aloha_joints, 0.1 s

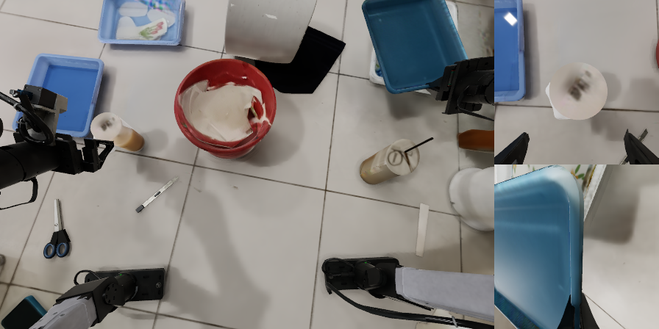R joints -21 106 87 -38 -7 65, 455 -463 159, 56 -8 -82, -83 -14 -55, 3. L joints 11 79 58 -39 13 19, 343 340 150, 53 -11 -84, -20 -98 0, 92. Camera 203 -1 557, 19 -3 -98, -4 -100 2
[0.189, 1.380, 1.019, -0.675, 0.221, 0.337, 1.00, -0.370, 1.857, 1.526, -0.661, -0.116, 1.130, 0.03]

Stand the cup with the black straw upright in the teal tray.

[0.189, 1.380, 1.019, -0.675, 0.221, 0.337, 1.00, -0.363, 1.721, 1.456, -0.719, -0.214, 1.018, 0.00]
